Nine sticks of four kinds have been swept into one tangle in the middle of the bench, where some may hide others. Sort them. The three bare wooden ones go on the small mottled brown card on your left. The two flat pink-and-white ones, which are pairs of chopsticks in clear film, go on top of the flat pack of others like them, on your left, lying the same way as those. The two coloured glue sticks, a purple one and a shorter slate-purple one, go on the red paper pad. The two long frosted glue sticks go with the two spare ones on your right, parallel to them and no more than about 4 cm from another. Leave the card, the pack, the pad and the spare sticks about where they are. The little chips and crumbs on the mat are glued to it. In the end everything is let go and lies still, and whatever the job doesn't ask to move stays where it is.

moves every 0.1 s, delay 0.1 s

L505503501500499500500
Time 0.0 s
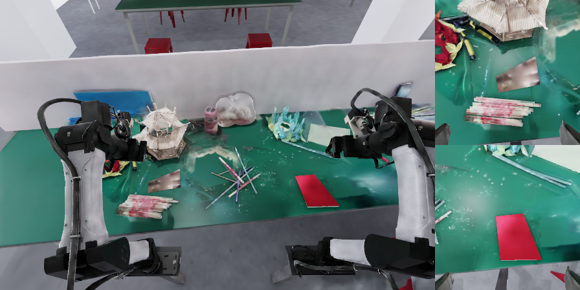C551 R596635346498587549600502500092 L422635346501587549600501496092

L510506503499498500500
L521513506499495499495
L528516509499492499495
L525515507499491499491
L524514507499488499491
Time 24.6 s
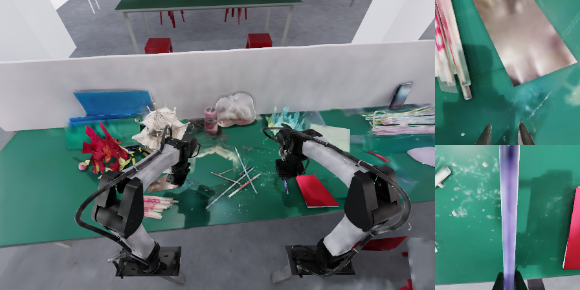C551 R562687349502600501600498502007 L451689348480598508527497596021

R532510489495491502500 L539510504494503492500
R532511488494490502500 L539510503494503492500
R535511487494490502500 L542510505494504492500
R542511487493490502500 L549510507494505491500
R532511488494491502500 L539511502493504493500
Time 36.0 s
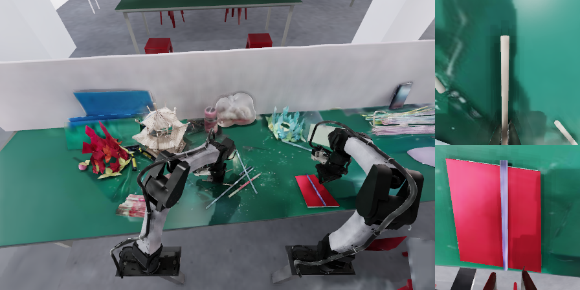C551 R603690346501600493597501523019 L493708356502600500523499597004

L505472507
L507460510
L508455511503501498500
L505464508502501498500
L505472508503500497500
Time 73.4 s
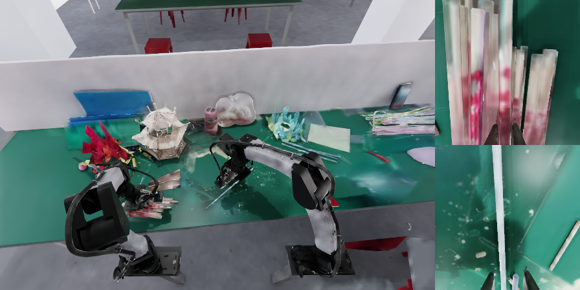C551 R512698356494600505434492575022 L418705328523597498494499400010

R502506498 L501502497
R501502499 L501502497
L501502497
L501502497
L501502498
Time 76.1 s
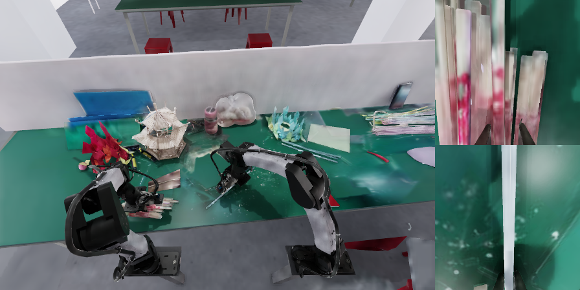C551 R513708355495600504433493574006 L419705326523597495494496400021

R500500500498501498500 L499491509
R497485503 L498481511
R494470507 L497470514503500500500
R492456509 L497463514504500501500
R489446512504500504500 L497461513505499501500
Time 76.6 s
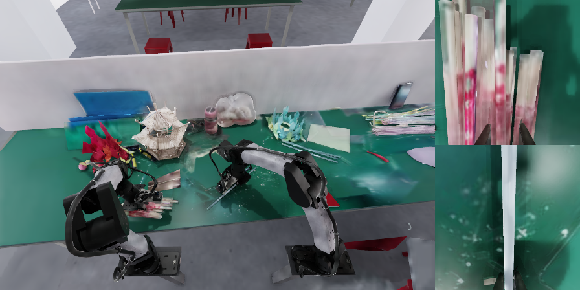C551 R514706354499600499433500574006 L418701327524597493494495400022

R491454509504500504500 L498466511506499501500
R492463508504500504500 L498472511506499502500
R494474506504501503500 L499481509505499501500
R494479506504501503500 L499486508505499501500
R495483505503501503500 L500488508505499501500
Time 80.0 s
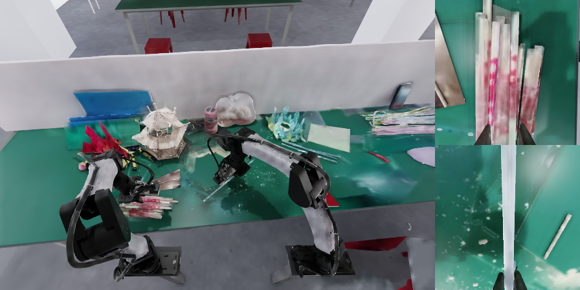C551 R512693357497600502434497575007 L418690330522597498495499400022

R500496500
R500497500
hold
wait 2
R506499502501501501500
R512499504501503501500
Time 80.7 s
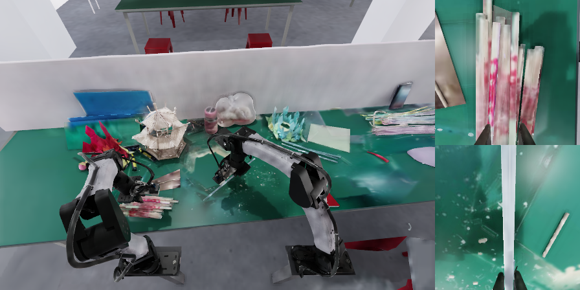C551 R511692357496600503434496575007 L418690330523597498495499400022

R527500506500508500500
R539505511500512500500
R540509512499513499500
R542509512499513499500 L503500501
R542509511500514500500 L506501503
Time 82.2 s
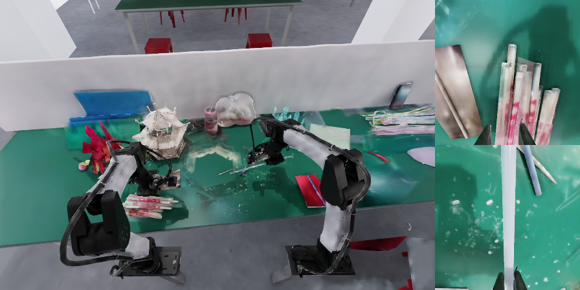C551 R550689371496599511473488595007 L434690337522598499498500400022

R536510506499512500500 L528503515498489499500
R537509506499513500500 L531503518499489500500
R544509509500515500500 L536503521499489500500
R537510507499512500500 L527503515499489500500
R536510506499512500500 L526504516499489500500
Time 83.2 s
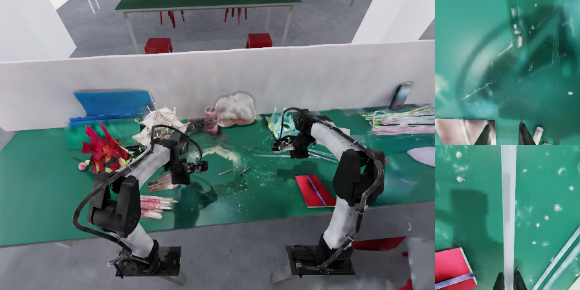C551 R579689379500599515506485599007 L462691350523597502515498401022

R544511517500515500500 L534505523500490502500
R537515514499512500500 L525505517500491502500
R536519512498512500500 L524506518500490502500
R537518513498513500500 L527505520500490503500
R543518515498515500500 L534506523500490503500
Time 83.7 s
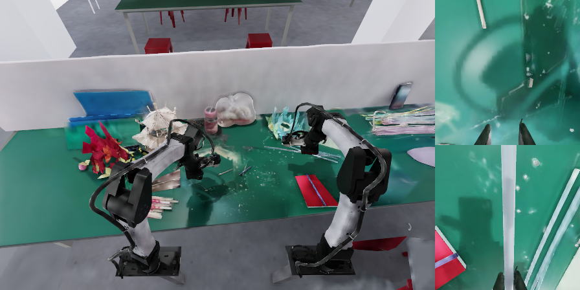C551 R592687383503598519520481596007 L473691355523597503523498403022

R536518511498512500500 L525506518500491503500
R530522508497510500500 L523507517500490503500
R527525507497509500500 L525507519500490503500
R530528508497510500500 L531508521500490503500
R526526506497509500500 L522509515499492503500
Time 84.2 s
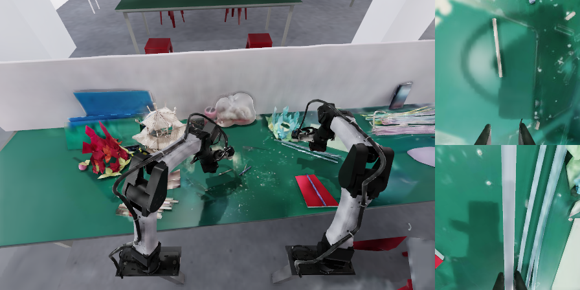C551 R605689389506598520535479591007 L490691364523597506532499405022

R520531506497507500500 L520513515499492503500
R514535505498505500500 L519515516500492503500
R512536503497504501500 L518516515500493503500
R510541496495503501500 L511520509500494504500
R508546492493503501500 L504519507500496504500
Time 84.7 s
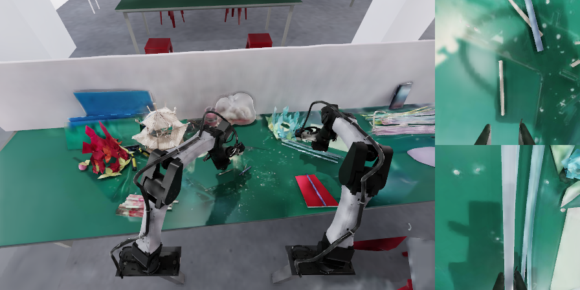C551 R610692393508597524540475588007 L500694369522597507538497408022

R505548490492502501500 L500518507501496503500
R505545489492502502500 L500516509502497503500
R505541489493502502500 L498515506501498503500
R504539490493501501500 L497516504500499503500
R504538489493501501500 L497516504501499503500
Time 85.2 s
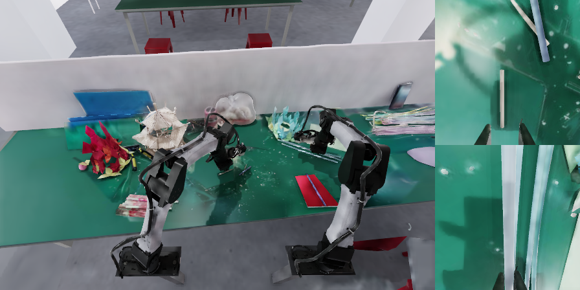C551 R611698393508597523541475588007 L502698370522597507541497409022

R504539489493502502500 L496516503501499503500
R504537489493502502500 L495517501500499504500
R504536489493501502500 L494517499499499504500
R504535488493501501500 L493517498499499504500
R504533488493501501500 L493517498499500504500
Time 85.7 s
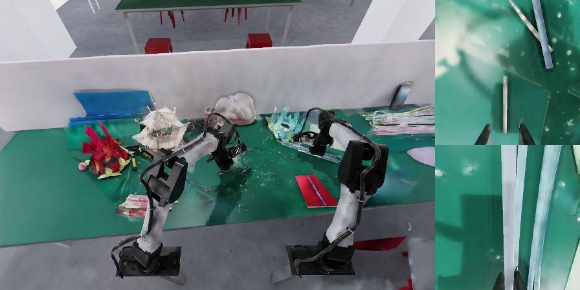C551 R611701394508597524541475588007 L503698372523597509541499409022

R504532488493501501500 L492517498498500505500
R504530489493501501500 L492517497498500505500
R504530489493501502500 L492517498498500505500
R504530489493501502500 L492516498498500505500
R504530489493501501500 L492516498498500505500
R504529489493501501500 L493515498499500504500
R504529489493501501500 L493515498499500504500
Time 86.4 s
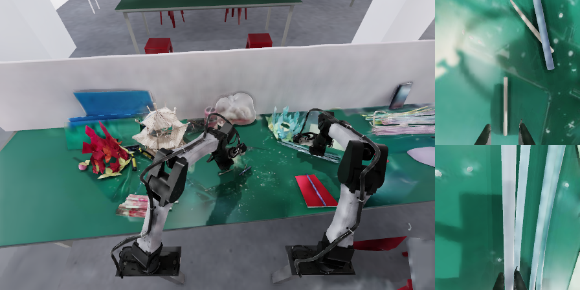C551 R611702394508597523541475588007 L503698372523597509542499409022

R504529489493501501500 L492515498499500504500
R504529489493501501500 L492515498499500504500
R504529489493501501500 L492515498499500504500
R504529489493501501500 L492515498499500504500
R504529489493501501500 L492515498499500504500
R504525490494501501500 L493512498499500504500
R504514493497501501500 L495509499499499503500
R502504498 L497506500
R502502499 L498505500
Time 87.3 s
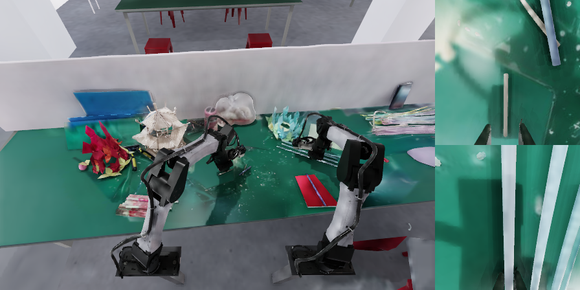C551 R611709391507598518542481589007 L502701371520598509542499409022

R501503498 L498505500
R501503498 L498504500
R501503498 L498504500
R501503498 L498504500
R501503498 L498504500
R501503498 L498503500
R501502498 L498504499
R501502498 L498504500
R501502498 L498504500
R501502498 L498503500
R501503498 L498511500
R501502498 L498519500
R501503498 L497524498
R501503498 L496526497
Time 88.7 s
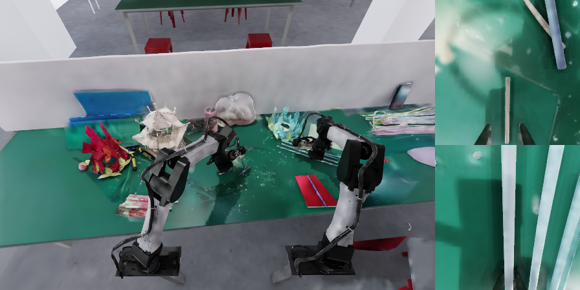C551 R611709391508598518542480589007 L502703372521597510542500409022

R501503498 L495523496
R501503498 L494519495
R501502498 L494516494
R501502498 L492518492
R501502498499500500514 L492518492497500503495
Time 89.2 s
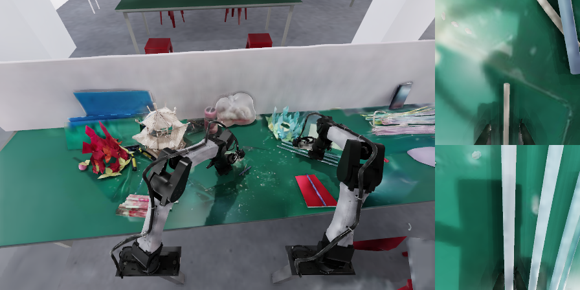C551 R611709391508598518542480589007 L502708371522597510542501409022

R501502498499500500513 L492518492496500503495
R500503496498500500507 L492517492496500504491
R498503495 L491517493496500504492
R499503495 L491517493497500504494
R499503495 L490517494497499504495
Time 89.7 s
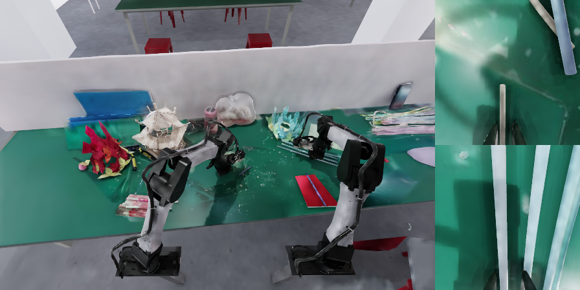C551 R612708393508598520542478588019 L502708371524597510541500409010

R498503495 L490517494497499505495
R498503495 L489517495497499505500
R499503495 L489517495497499505500
R499503495 L489517495497499505500
R498503495 L489517495497499505500
R499498497 L492512498497499505506
R500493500 L494507501497499505500
R500480503 L496491504497499505500
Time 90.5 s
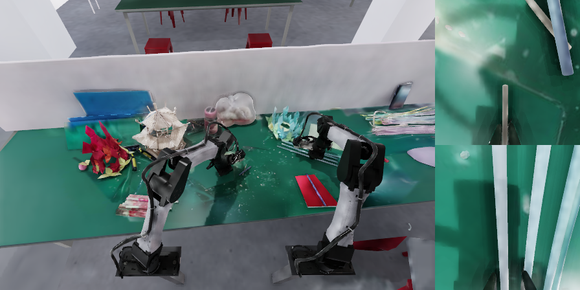C551 R612708392508598519542480588018 L503708371524597510541499409004

R502466511 L499475508499499504500
R503454514504500499500 L501461510
R503450514505500499500 L505450513504500499500
R502458510504500499500 L504457511504500499500
R502464511505500499500 L503466509504500498500
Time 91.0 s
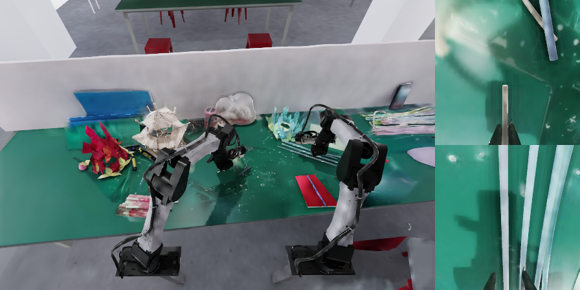C551 R612698391507599514542485589018 L501699370518598505542497409004

R502475508505500499500 L502477508503500498500
R501482507504500499500 L502483507503500498500
R501484506503500499500 L502486506503500498500
R501484505503500499500 L502488505503500499500
R501485507504500499500 L502488505503500499500
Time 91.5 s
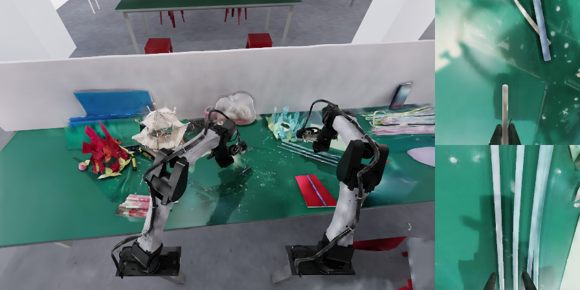C551 R612694392507599515542484589018 L502695371518598505542497409004

R501486506504500499500 L501488506503500499500
R500486505503500499500 L501488506503500498500
R500487504 L502488505503500498500
R500486505503500500500 L502488505
R500486505503500500500 L501489505
R500486506504500499500 L501488505
R501486506504500499500 L501488505
R500487504503500500500 L502488505
R500486504 L502488505
R500486504503500500500 L502488505503500498500
R500486505503500499500 L501488505
R500486505503500499500 L502488505
R500486505503500499500 L501488505
R500486505503500500500 L501488505
R500486506503500500500 L502489505
R500486506504500499500 L502488505
R500486506504500499500 L501488505
R500487505503500499500 L501489505
R500487504 L501488505
R500487505503500500500 L501488505
R500487505503500500500 L496488504
R500487505503500500500 L489488504
R497487504503501499500 L476489501502501498500
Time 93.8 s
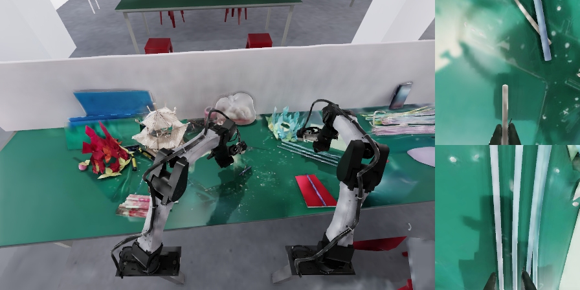C551 R612694392507599515543484589018 L502695371518598506542498409004

R495487504503503500500 L462486499502502498500
R494488504503504500500 L463481501504502497500
R489488503502506500500 L463478502505504496500
R484488502502509500500 L464480499504505496500
R480488502502511500500 L459483497503505497500
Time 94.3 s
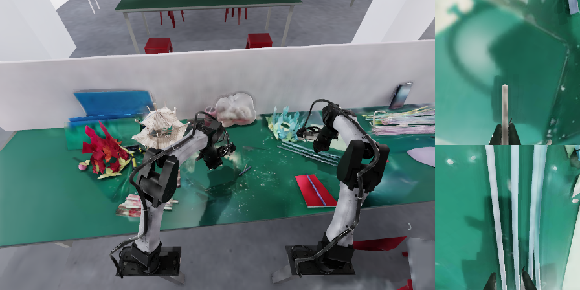C551 R612694392507599514547484587018 L488696370516599505542497409004

R481488503502509500500 L468485499503504496500
R479488502502511500500 L469485498504505496500
R478488501502514500500 L467485497504506496500
R475488501502516500500 L460485496503505496500
R478488501502513500500 L468485499504505496500
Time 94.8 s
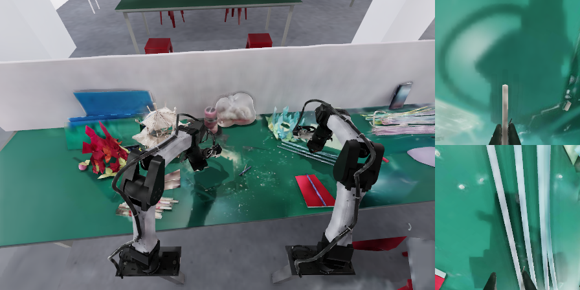C551 R606694391508599511559486579018 L472696368517599504540497408004

R478488501502514501500 L469486498504505496500
R478488501502515501500 L467487496504506497500
R475488502502517501500 L460487496504505497500
R478487504503513500500 L468486498504505497500
R478489504503514500500 L469487497504506497500
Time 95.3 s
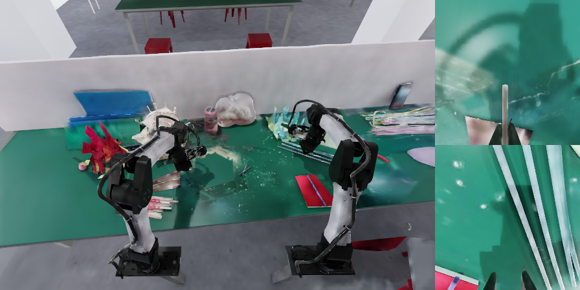C551 R598694389508599507573489568018 L456695367517598504539497408004

R477491502503515501500 L467489495503506497500
R474491502502517501500 L460490493503506497500
R478491502502513501500 L469489494503505497500
R474492502502516502500 L471493493503506497500
R470494500502520502500 L470498493503506497500
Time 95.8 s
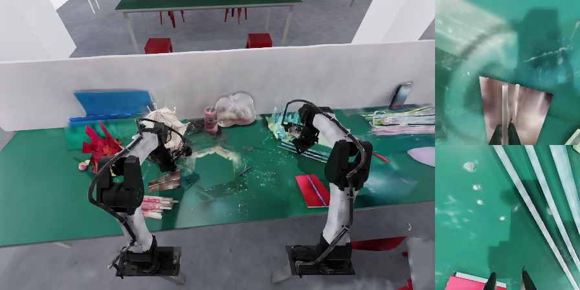C551 R591693388508600505584490553018 L442695366518598504536497407004

R472495501502518502500 L474498494502505497500
R467495500502520503500 L483505497503505497500
R465495499502523504500 L491512499504505497500
R460496498502527504500 L496520497502503497500
R456496497502528505500 L498524497501502497500
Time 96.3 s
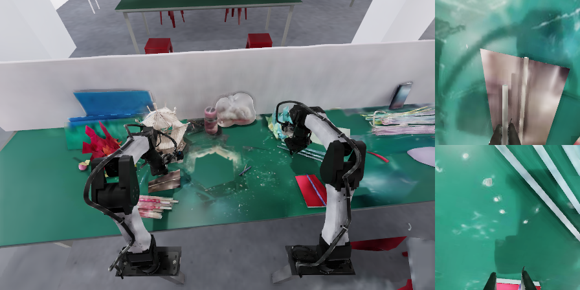C551 R581693386508600503595491531018 L433700364519598505533499406004

R454496496502529506500 L500523497500502497500
R455496496502530506500 L500521496499501497500
R456497495501531506500 L500513496
R456497494502531506500 L500507498
R455497494502531506500 L500503499
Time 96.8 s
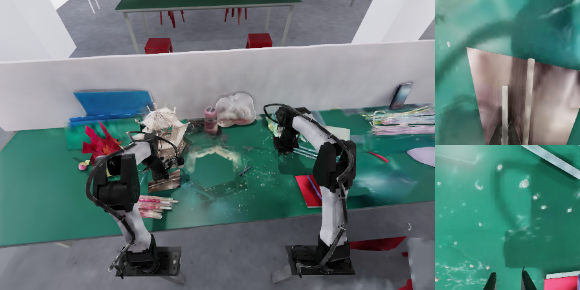C551 R567693384505600502600495497018 L433707364519598506532499405004

R455497493502530506500 L500502499
R456498492502530506500 L500502499
R456498492503530506500 L500502499
R457498491503531506500 L500502499
R457497489502531506500 L500502499
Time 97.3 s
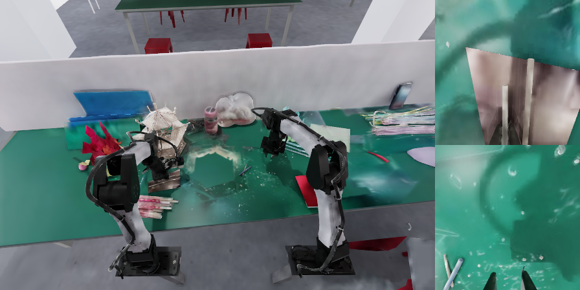C551 R551694382501600503593501462018 L433707364519598506532499405004

R458496490503531505500 L500502499
R459495490504530505500
R470495492503522504500
R475499492502519503500
R478501494503517503500
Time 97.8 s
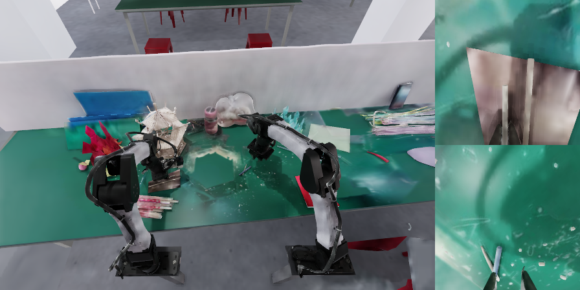C551 R538695379498600506575505434018 L433708364521598506532499405004

R482502494502514502500
R485504493501509501500
R490506496502506501500
R492508496501504500500
R493507494
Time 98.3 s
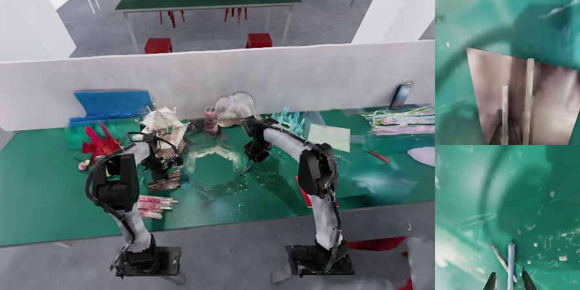C551 R533698379497600508564508424018 L433708364521597506532499405004

R493504496
R494507495
R495508496
R495509495
R495507496
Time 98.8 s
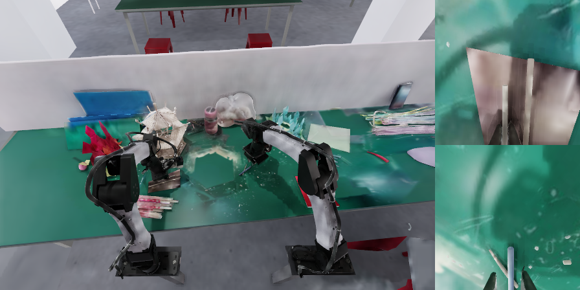C551 R533700378497600509563509423018 L433708364521597506532499405004

R495506495
R495504496
R495503495
R495503496
R495503496
R495503496
R495503496
R495503496
R495503496
R495503496
R496503496
